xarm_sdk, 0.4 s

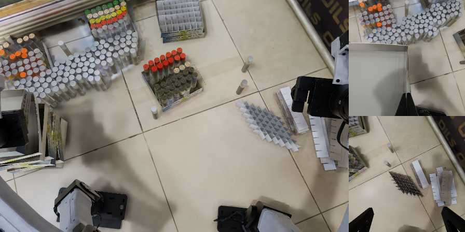R 272 -273 311, 49 0 -87, 0 -100 0, 95. L 164 348 260, 51 9 -85, 21 -98 3, 3. Camera 35 -3 810, 30 3 -95, 11 -99 0
right.set_servo_cartesian([271.6, -273.1, 310.6, 180.0, -29.3, -0.2])
right.set_gripper_position(850)
left.set_servo_cartesian([163.6, 347.7, 259.6, 178.3, -31.4, 12.8])
left.set_gripper_position(24)

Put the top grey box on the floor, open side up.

left.set_servo_cartesian([164.9, 344.4, 273.4, 179.4, -34.1, 11.7])
left.set_gripper_position(8)
